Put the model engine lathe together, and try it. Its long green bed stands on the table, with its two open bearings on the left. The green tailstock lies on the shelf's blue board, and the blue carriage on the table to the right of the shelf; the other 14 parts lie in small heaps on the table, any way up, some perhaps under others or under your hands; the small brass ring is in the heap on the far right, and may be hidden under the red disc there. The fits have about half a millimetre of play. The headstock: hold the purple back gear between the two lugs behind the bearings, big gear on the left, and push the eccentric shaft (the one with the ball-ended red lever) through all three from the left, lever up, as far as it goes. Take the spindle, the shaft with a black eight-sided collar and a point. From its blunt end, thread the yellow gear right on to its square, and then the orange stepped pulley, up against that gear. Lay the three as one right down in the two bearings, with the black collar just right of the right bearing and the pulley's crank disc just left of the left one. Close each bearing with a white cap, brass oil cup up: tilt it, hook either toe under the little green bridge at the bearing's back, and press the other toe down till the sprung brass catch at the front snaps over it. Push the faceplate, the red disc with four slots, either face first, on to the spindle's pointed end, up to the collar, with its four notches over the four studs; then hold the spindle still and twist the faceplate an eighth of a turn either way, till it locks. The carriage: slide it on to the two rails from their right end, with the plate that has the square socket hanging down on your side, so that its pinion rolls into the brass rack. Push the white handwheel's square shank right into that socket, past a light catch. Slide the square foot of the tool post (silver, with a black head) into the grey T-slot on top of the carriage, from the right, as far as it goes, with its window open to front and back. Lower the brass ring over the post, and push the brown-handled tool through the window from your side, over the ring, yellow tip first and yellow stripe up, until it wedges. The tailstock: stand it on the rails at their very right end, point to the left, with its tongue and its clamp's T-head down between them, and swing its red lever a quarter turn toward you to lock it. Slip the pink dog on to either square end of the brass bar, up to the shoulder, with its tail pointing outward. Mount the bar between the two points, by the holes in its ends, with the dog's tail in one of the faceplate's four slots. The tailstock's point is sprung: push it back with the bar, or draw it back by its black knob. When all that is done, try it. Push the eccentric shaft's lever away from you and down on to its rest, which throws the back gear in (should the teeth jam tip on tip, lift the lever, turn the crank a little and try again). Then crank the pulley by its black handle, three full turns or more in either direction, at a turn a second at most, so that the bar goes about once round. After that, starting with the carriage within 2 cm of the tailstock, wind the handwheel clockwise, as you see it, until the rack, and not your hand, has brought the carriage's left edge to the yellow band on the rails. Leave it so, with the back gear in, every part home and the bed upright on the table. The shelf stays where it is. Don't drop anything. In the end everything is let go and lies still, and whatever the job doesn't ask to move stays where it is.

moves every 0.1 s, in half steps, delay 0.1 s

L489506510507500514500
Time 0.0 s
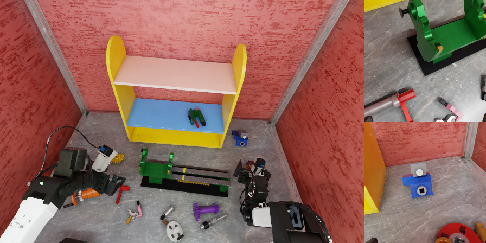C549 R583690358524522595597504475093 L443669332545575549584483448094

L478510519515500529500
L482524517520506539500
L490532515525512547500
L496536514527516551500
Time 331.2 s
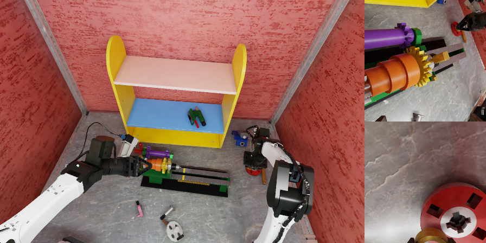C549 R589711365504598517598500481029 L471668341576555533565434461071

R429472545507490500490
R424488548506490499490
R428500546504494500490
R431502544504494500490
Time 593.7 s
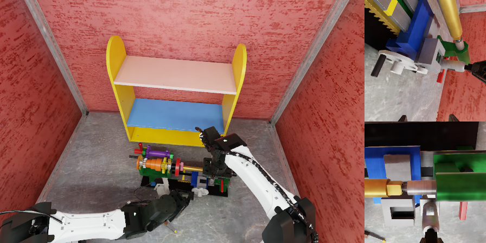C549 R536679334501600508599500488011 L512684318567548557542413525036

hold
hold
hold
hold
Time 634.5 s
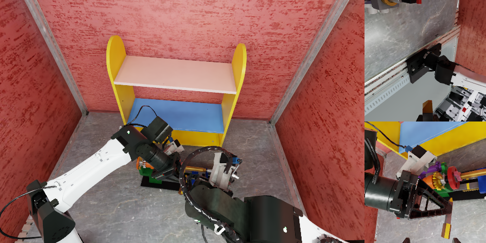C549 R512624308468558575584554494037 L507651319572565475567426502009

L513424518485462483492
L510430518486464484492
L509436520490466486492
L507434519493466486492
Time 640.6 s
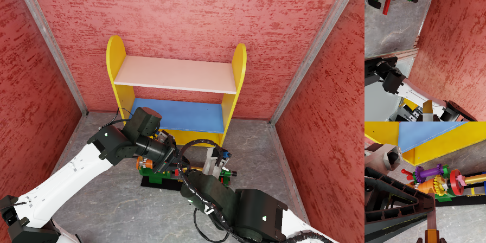C549 R508630315468558575583555494011 L509633323584554494552422535009

R500500500500502500490
R502500501502502501490
R502500501502502501490
hold
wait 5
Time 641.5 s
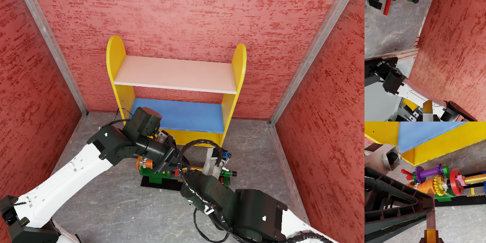C549 R508631315467558575583555494011 L509633323584554494552422535009

hold
hold
R503498502
R503498502
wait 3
L500498500501500498520
L500498500501500498520
L500500500500500500516
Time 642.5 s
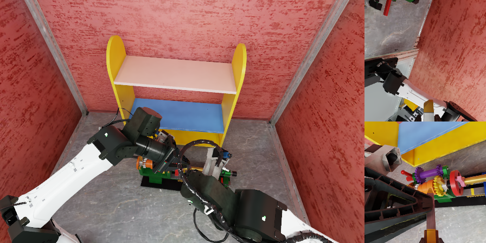C549 R509630315469557576583556493011 L509634323584554494553422535028

R497502498 L500496500
R493504496 L500494500
R493504496497496498490 L500494500
R493504496497496498490 L500494500
R495504497 L500494500
R495504497 L500494500
R495504497 L500494500
R495504497 L501494498
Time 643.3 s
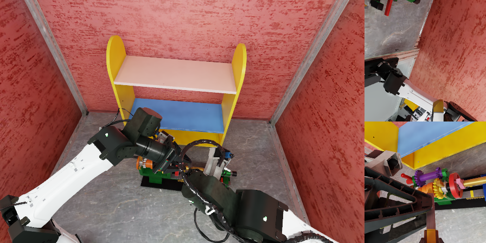C549 R509630315469557576583556492011 L509634323584554494553422535028

R497502498 L500494500
L500496500
R498496499
R500494500
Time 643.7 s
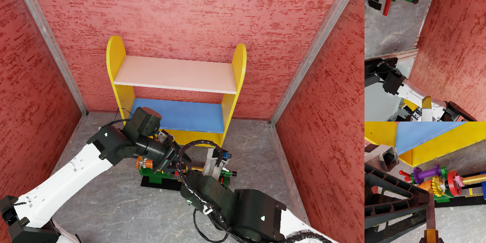C549 R509631315469558575584554493011 L509633323584554495552422534028

R500494500
hold
hold
hold
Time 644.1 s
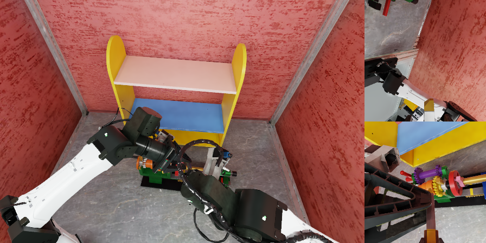C549 R509630315469558575583555493011 L509633323584554495552422534028

hold
R506504509511506498490 L486492500
R513508518520512494490 L469482504
R518538516525514487490 L463478502
R524560511525516480490 L460480503
R527570506523514479490 L462486497
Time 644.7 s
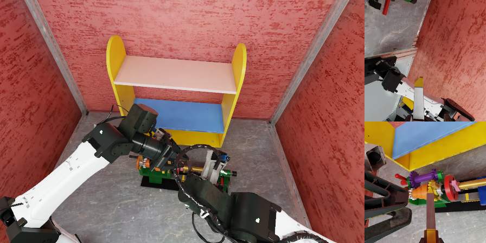C549 R510637316475555579587548494011 L506630324584553495551422535028

R523548508520514484490 L471490493
R526550507520514487490 L480494494
R526554507521514485490 L487498494
R529574502522514481490 L491500496
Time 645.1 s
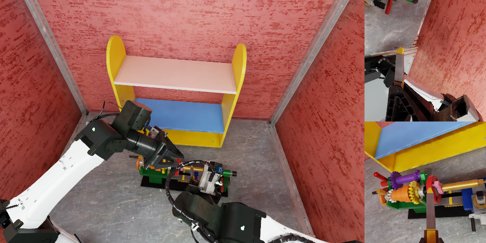C549 R513648315483553583592539494011 L503628323584554494552422535028

R526556505519512486490 L491500499
R526554505520514487490 L491500499
R526556505520514487490 L493500500
R529572502522516484490 L496498500
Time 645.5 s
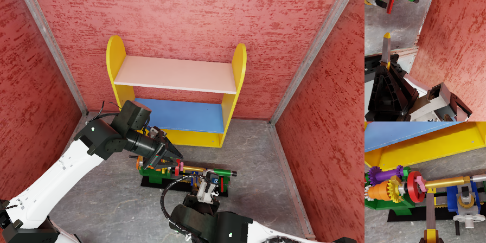C549 R515660315491550586596529494011 L502628323584554494552422535028

R527560503519514486490
R524562503518514483490
R525566502518512483490
R529582499520512477490
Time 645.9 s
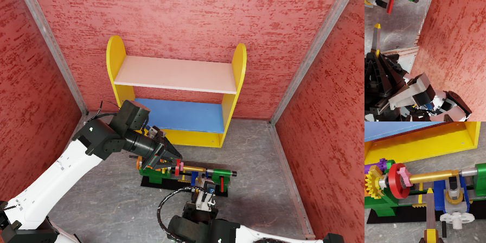C549 R517669315497547588597521492011 L502628323584554494552422534028

R529566499517510480490
R516554501513502480490
R508542503513498480490
R504544500511494476490
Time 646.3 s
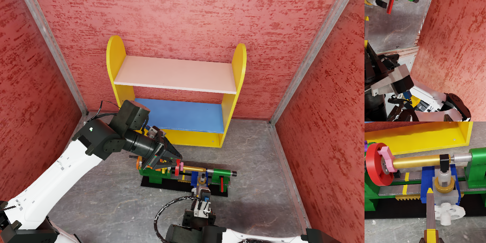C549 R519681314503544590599510492011 L502628323584554494552422534028

R507540500509494475490
R519522507509500482490
R529510514509504489490
R534506517508508491490
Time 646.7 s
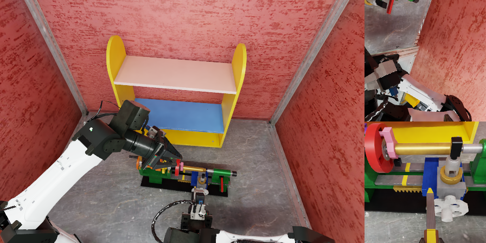C549 R517686314502544590600503496012 L502628323584554494552422534028

R539504518508510491490
R538500515509510494490
R538502515509510494490
R541502514507510493490
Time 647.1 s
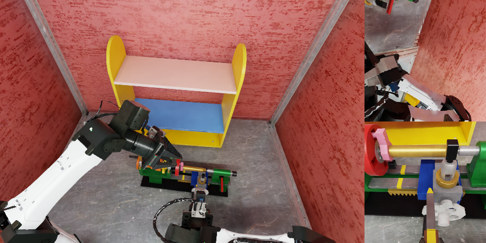C549 R520687316505544590600502493012 L502628323584554494552422534028

R537500512509508494490
R533500507508506495490
R528500504508506495490
R524500503506506494490
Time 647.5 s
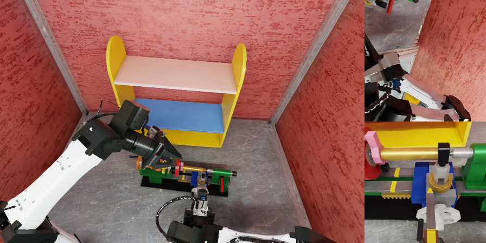C549 R521687317507543590600502492012 L502628323584554494552422534028

R524500503506506494490
R524500503506506494490
R522500502506504494490
R518498502505504496490
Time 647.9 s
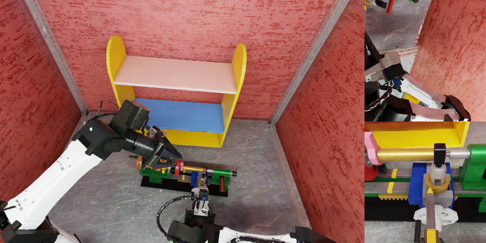C549 R523687318508542590600500491012 L502628323584554494552422534028

R509496501
R504496500
hold
hold
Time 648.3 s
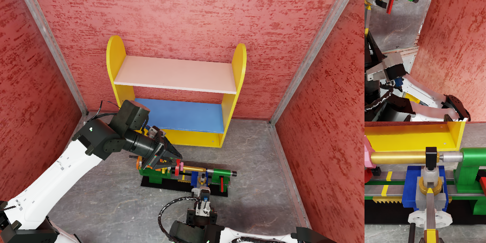C549 R524687318510540591599500490012 L502628323584554494552422534028

hold
hold
hold
hold
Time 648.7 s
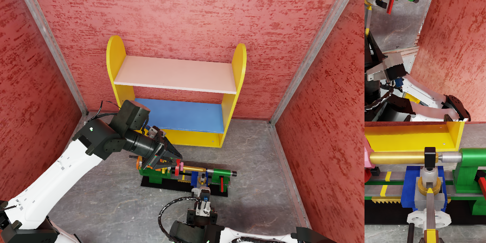C549 R524687318510540591599499489012 L502628323584554494552422534028

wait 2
R497502501502498501490
R496502500504498500490
R496502500
R496500502
